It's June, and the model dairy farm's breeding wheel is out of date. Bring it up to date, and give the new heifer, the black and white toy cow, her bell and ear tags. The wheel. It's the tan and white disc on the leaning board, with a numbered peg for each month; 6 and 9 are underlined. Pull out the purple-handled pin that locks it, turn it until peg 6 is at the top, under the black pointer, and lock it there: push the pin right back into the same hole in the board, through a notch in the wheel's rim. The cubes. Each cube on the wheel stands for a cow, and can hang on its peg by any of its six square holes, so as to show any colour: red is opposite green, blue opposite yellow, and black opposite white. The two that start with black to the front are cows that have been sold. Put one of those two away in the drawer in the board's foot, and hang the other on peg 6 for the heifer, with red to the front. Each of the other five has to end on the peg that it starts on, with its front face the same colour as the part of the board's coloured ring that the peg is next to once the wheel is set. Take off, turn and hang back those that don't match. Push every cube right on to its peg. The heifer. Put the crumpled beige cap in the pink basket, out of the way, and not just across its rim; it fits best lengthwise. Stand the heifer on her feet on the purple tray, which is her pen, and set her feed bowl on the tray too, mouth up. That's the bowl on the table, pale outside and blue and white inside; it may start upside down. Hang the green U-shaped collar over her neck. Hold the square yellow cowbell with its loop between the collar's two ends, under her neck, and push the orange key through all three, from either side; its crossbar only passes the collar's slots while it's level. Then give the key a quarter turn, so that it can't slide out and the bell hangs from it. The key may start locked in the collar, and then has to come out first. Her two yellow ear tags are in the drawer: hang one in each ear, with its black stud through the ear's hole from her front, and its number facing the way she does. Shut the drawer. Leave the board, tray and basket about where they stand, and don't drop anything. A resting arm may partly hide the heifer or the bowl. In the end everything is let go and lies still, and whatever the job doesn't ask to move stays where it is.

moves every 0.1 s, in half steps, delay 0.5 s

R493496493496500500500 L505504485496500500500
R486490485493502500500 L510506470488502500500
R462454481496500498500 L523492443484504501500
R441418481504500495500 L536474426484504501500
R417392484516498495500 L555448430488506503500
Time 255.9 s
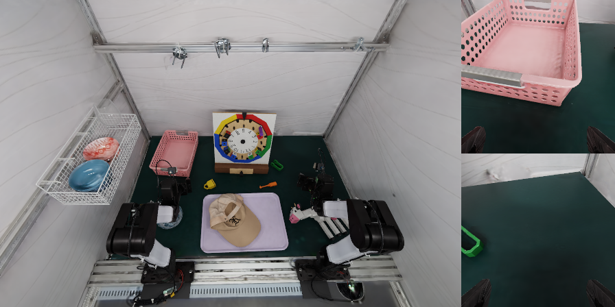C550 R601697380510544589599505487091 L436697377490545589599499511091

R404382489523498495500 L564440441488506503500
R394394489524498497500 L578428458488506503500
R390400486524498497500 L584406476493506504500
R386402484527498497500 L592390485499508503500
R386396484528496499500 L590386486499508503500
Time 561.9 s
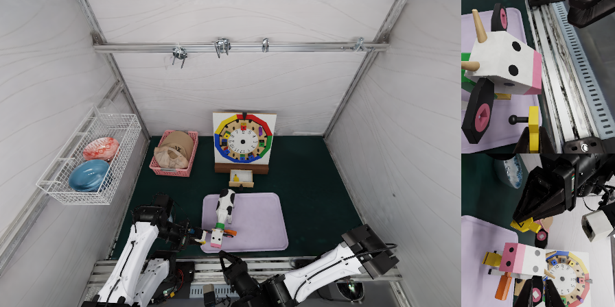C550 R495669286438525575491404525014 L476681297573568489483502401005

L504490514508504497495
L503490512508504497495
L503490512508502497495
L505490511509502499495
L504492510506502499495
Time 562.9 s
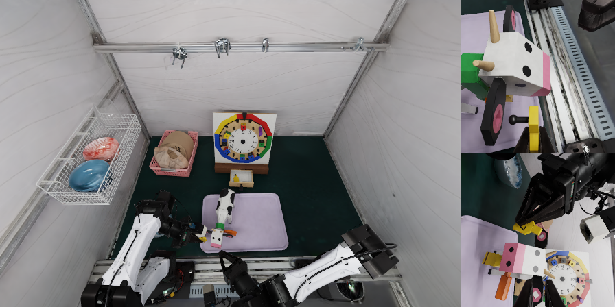C550 R495669286438525575491404525014 L477680299574566486482498402005

L500500504
L501500509
L502500511
L502500511
L503500508
L500500504
hold
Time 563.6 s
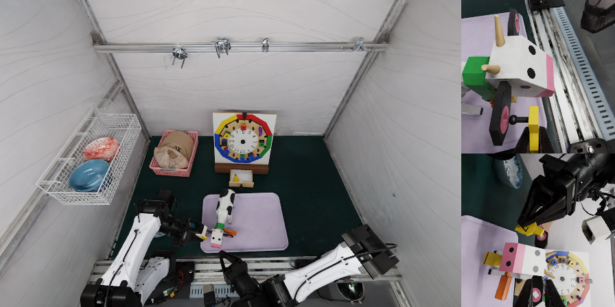C550 R495669286438525575491404525014 L477680300574566487482500402005

hold
hold
L501500506
L502500511503498501495
L501502513
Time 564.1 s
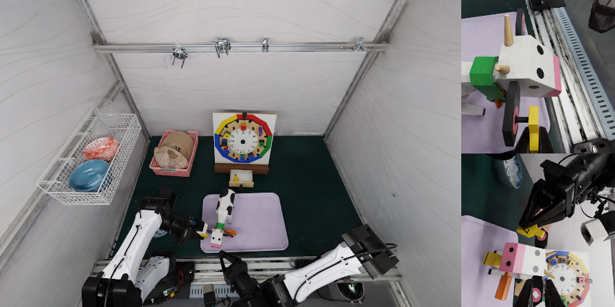C550 R495669286438525575491404525014 L477680302574566486481500402005

L500502512
L501502509
L500502504
hold
hold
hold
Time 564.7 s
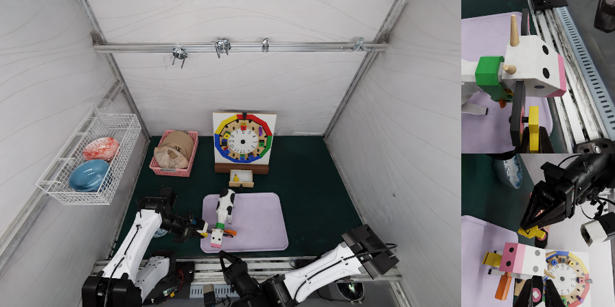C550 R495669286438525575491404525014 L478680303574566487482501402005

L500500500498500501523
L500500500498500501523
L500500500498500501518
hold
hold
hold
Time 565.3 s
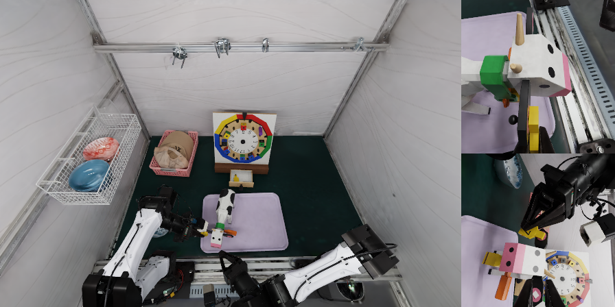C550 R495669286438525575491404525014 L478680304574566487482501402010

hold
hold
L490496495499504503500
L481490488499506506500
L469484489497506511500
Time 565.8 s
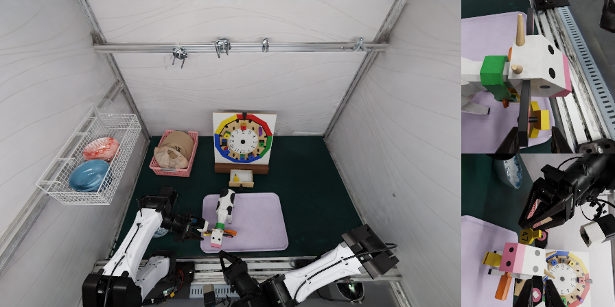C550 R495669286438525575491404525014 L478680304574566487482500402027

L460482489498504515500
L465482496501502516500
L471484502502500515500
L481492496500502512500
L486500492498502508500
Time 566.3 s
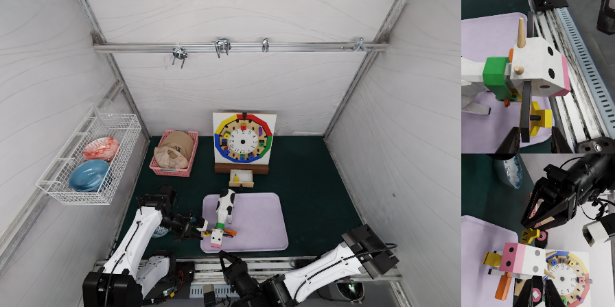C550 R495669286438525575491404525014 L476678304573567486482500402027

L491506489496502505500
L492508491
L492506491
L492506491
L495506492
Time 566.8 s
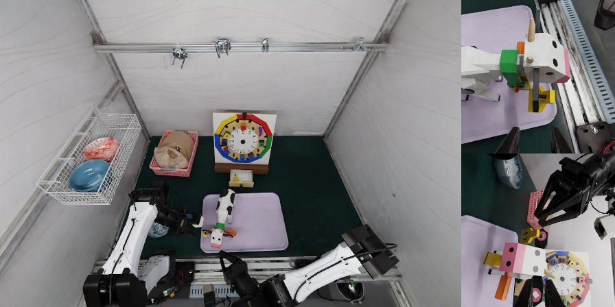C550 R495669286438525575491404525014 L473674306570571489483502402027

L496506493
L497504495
L500504496
L501502497
hold
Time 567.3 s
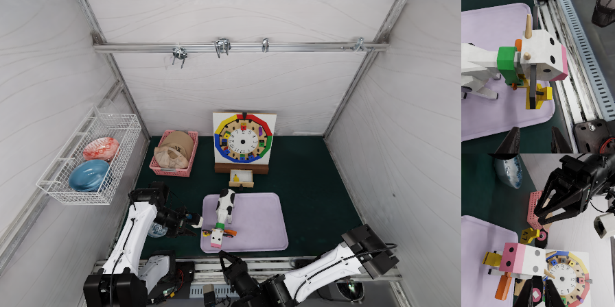C550 R495669286438525575491404525014 L472674306569572489482501402027

hold
hold
hold
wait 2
L507498503511508488490
L513496506526514477490
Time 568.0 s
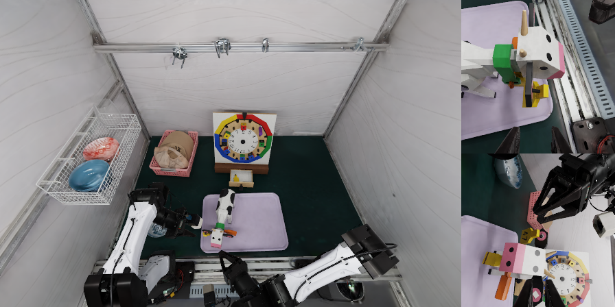C550 R495669286438525575491404525014 L471675305568572488482500402027

L534498512547514466493
L530494514543510471500
L522488517534504479500
L514484522522502486500
L511488517513502490500
L508490514509502492500
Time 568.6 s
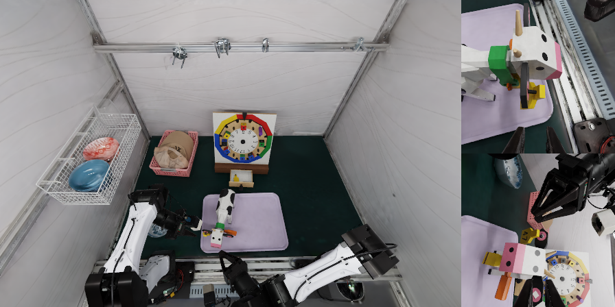C550 R495669286438525575491404525014 L472676304572569488478507403018

L507490512507500493500
L505492508508500495500
L503494505505500497500
L502498503
hold
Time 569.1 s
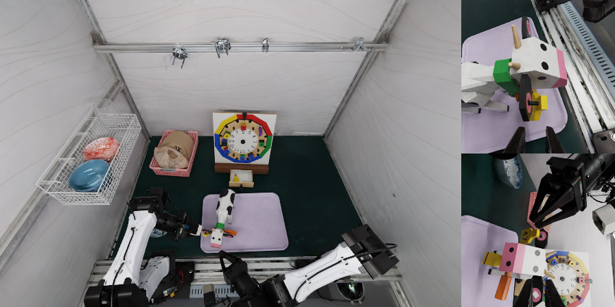C550 R495669286438525575491404525014 L474676305576565496477521405017

hold
hold
hold
L493502497496494505483
L486502497492488510483
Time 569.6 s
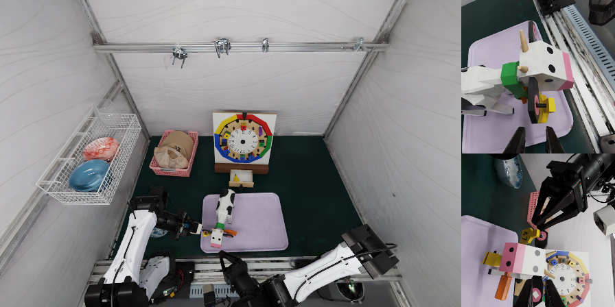C550 R495669286438525575491404525014 L475675306578563497478523405017

L480502494489478516495
L475504490486470523500
L476500484486468523500
L482498478485470521500
L489494474487474517500
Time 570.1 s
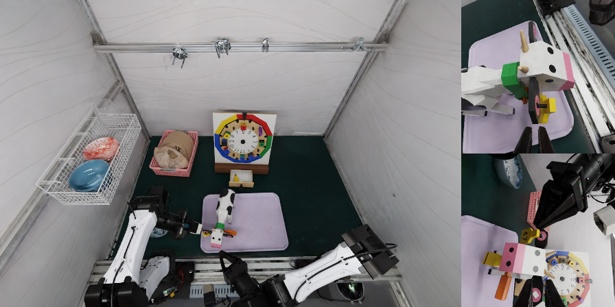C550 R495669286438525575491404525014 L475675306578563498478524405003

L495492470488478515500
L501492471490480511500
L503490475492482510500
L507492484498482504500
L510492496501484497500
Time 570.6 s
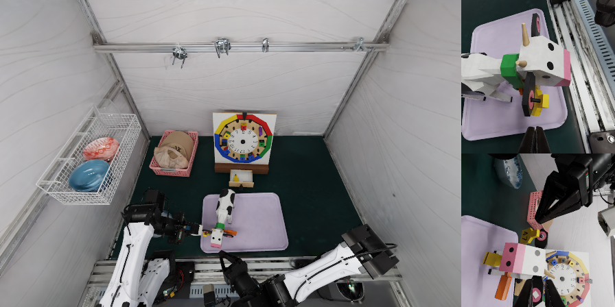C550 R495669286438525575491404525014 L473674304572569507490520403000

L515498509505484490500
L520506516505486485500
L515508517504488488500
L515504517504488488500
L515502517504490488500
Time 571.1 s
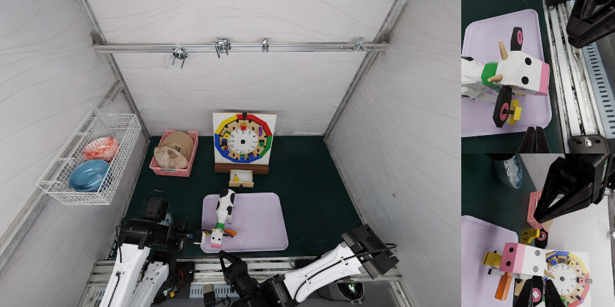C550 R495669286438525575491404525014 L476671296571570509494518402000

L515506512504492488500
L509508511504494491500
L507506507505496492500
L504506507504498495500
L504502507505498497500
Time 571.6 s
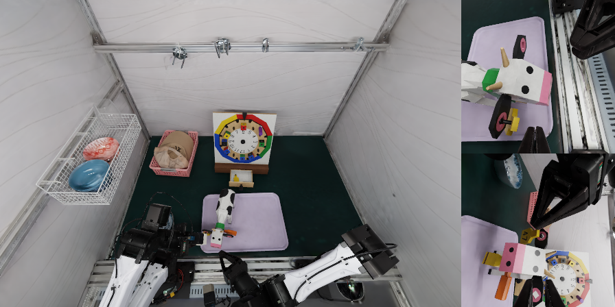C550 R495669286438525575491404525014 L478673296574566512499519402000

L503500508
L501498509506498499500
L500500512504496500500
L500500512504496500500
L501500509
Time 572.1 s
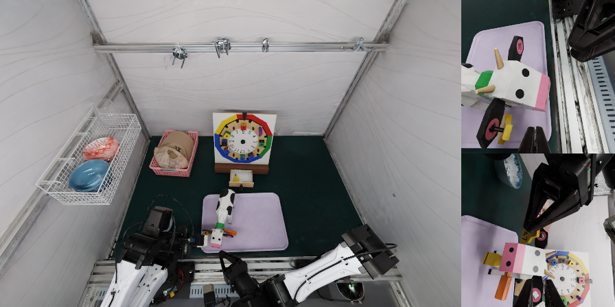C550 R495669286438525575491404525014 L480675296577563512501518402000

L499500510
L500500507
L499502506
L498502504
L498504504
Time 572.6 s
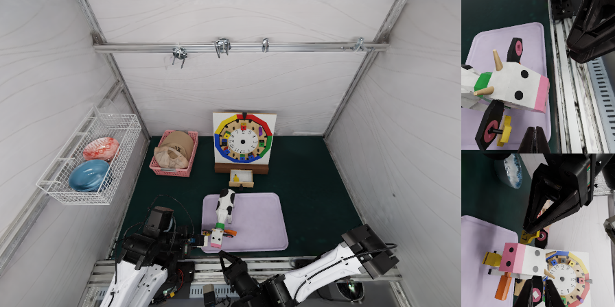C550 R495669286438525575491404525014 L480675296577562513501519402000

L497502502
hold
hold
hold
L500500504
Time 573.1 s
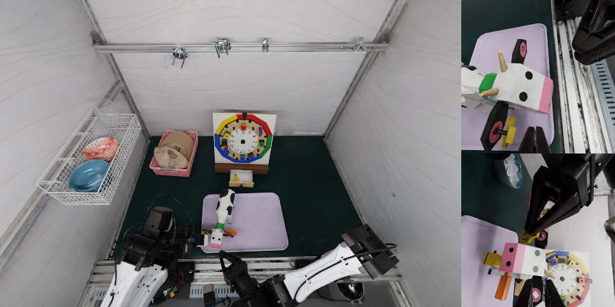C550 R495669286438525575491404525014 L480675296578561514502520402000

L502500511503500501500
L503500512
L504500514
L503502512498502501500
L502502511
L503502508
L502498503
L502494503
